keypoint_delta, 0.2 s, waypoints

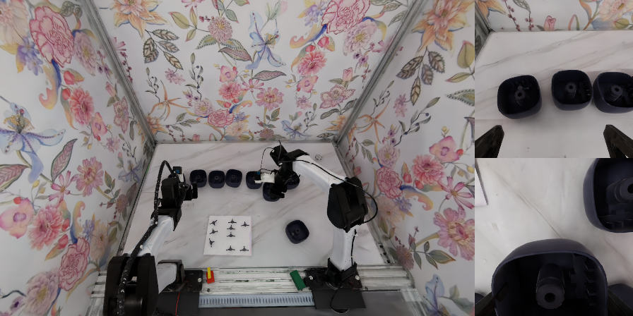R 170 815 480, -21 98 0, 17 4 98, 85. L -238 762 478, -2 52 85, 100 0 2, 96. Camera 910, 0 77 64, 100 0 0

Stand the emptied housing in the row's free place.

R521490532515497497472498480 L500500500505501500496501500
